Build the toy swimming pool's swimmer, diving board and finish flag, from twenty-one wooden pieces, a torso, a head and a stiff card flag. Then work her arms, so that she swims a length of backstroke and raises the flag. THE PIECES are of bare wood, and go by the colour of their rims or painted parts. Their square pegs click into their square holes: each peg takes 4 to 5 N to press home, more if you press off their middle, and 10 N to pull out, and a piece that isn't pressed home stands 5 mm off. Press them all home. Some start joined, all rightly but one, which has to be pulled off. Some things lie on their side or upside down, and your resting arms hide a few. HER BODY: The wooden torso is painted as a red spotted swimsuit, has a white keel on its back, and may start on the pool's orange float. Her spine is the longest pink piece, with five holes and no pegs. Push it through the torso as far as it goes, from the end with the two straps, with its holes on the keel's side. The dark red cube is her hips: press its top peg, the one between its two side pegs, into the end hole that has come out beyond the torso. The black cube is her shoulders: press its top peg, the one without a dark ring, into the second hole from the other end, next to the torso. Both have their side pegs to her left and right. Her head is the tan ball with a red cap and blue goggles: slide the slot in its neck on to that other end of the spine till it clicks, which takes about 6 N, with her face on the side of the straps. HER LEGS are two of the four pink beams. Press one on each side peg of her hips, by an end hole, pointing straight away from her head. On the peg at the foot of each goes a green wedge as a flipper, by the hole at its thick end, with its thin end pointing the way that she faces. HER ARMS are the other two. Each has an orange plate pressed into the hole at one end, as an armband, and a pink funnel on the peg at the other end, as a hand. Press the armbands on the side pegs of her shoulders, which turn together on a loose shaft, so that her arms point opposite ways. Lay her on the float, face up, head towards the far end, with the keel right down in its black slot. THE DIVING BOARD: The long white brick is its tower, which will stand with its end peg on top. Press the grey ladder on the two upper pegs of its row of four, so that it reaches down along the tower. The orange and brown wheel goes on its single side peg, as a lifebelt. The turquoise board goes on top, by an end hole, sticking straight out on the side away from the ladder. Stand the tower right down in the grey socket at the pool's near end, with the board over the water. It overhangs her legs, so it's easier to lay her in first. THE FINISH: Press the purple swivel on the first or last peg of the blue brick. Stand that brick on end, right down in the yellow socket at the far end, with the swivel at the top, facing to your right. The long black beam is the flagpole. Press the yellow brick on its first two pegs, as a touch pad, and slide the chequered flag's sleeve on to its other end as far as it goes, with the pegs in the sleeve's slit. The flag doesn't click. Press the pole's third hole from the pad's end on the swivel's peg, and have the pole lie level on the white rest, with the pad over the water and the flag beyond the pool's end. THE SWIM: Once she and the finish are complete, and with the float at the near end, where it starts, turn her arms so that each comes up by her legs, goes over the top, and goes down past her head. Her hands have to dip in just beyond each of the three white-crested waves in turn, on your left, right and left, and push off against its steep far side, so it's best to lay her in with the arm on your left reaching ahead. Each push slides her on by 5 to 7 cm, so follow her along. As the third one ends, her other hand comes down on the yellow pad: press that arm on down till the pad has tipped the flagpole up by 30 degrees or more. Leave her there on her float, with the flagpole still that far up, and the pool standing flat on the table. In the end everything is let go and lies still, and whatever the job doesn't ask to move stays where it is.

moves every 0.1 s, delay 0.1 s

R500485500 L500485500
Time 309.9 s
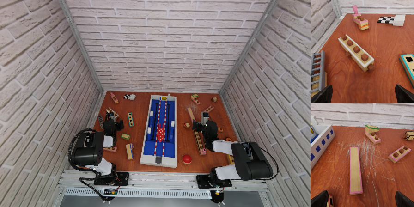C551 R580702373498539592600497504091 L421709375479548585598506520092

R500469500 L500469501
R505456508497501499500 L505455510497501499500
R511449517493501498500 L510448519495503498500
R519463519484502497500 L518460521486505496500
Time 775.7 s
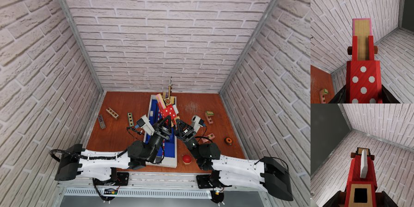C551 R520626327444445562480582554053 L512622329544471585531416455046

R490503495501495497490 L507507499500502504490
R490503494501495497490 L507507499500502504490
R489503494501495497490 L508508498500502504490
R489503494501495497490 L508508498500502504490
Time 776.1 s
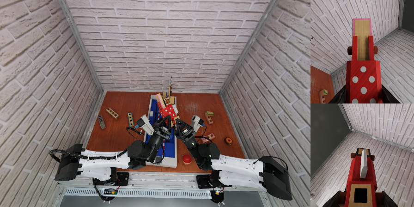C551 R520626327444445562480582554053 L512622329544471585531416455046

R489503494501495496490 L508508498500502504490
R490503494501495496490 L508508498500502504490
R491502494501495497490 L507507498500502504490
R492499493501495497490 L508509499500502505490
R494496493501496498490 L508510499500501505490
R496492491502495500490 L508513499499501507490
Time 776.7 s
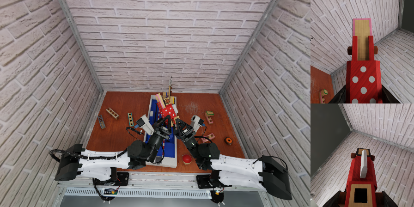C551 R519626327444445562479582554053 L512622329544471585530416455046

R498488490503495501490 L509516500499501508490
R500485489504495503490 L510520501498500509490
R501482488504495504490 L510523501498500511490
R502480487505495505490 L511525501498500512490
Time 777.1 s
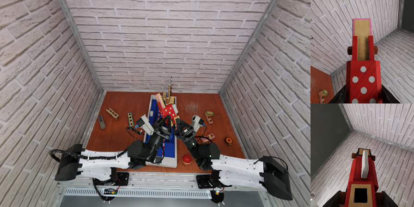C551 R520625326445445562479582554053 L512622329544470585530416455046

R502478487505495506490 L511527502498499512490
R502479487505495505490 L512527501497500513490
R502479487505495505490 L512528502497499513490
R501481487504492506490 L512527502497500513490
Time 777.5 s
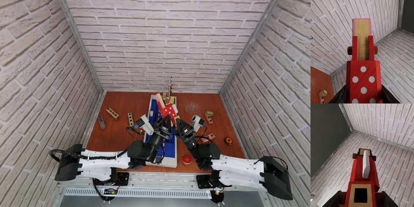C551 R520624326445445562479582554053 L511621329544470585530416455046

R499482487504490508490 L511526502498500512490
R498485488502488509490 L511525501498500511490
R496487488501486510490 L511523501498500511490
R495490489501485510490 L511523500498500511490
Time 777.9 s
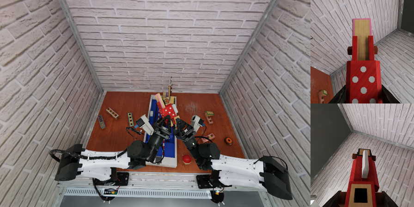C551 R519625326445444562475582551053 L511621329544470585530416455046

R494492489501484509490 L511521500498501510490
R492496490501486505490 L511519499499501509490
R491500489502488502490 L511516499499502508490
R486504487502488499490 L512514498499502508490
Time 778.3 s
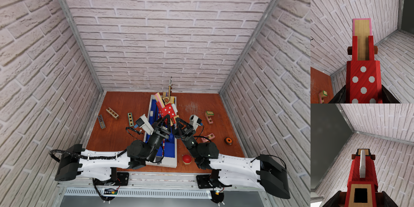C551 R519625327445443561468582548053 L511621330543470585530416455046

R482508485502488496490 L513513497500503507490
R478509481503486494490 L516516497500504509490
R475511478504484492490 L518518497499504510490
R472511476504483492490 L519520497499505510490
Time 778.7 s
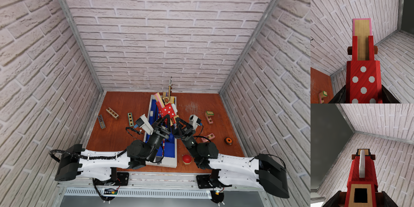C551 R519625327446442561467582547053 L511621330543470585530416455046

R471512474504482491490 L520521497499505511490
R469513472504481490490 L521522497499505512490
R467514471505480489490 L523523497499505512490
R465515468505479489490 L523524497499506513490
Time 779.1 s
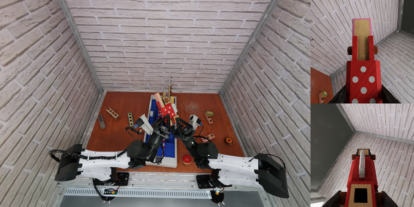C551 R519625327446442561466581548053 L511621330543470585530416455046

R463516466505477488490 L525526497499506513490
R463516466505477488490 L525526497499506513490
R464516467505478488490 L525525497499506513490
R464516467505478488490 L524525497499506513490
R464516467505478488490 L524525497499506513490
R464515467505478488490 L524525497499506513490
R464515467505478488490 L524525497499506513490
R464516467505478488490 L524525497499506513490
R464516467505478488490 L524525497499506513490
R464516467505478488490 L524525497499506513490
R464516467505478488490 L524525497499506513490
R464516467505478488490 L524525497499506513490
R471513474504482490490 L521522497499505511490
R478510480503485492490 L518519497499504510490
R484508485503488494490 L515515497499504508490
R489507489502491495490 L513513497499503507490
R492505491502492496490 L512512498499503506490
R495504494501494497490 L511511498499503506490
R497503496501495497490 L509510498499502505490
R499503498501496498490 L508509498499502504490
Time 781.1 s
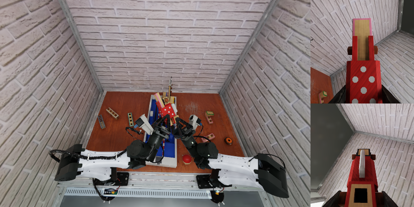C551 R519625327446442561466581548053 L511621330543470585530416455046

R501502499501497499490 L507508498499502504490
R503501500500498500490 L506507498499502503490
R504501501 L506506498499502503490
R503501501 L506506498499502503490
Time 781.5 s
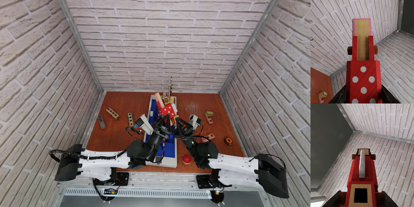C551 R519625327445442560466581548053 L511621330543470585530416455046

R503501500 L506507498499502503490
R504502500501500496490 L506507498499502503490
R505502499503502493490 L506506498499502503490
R505503499504503490490 L506506498499502503490
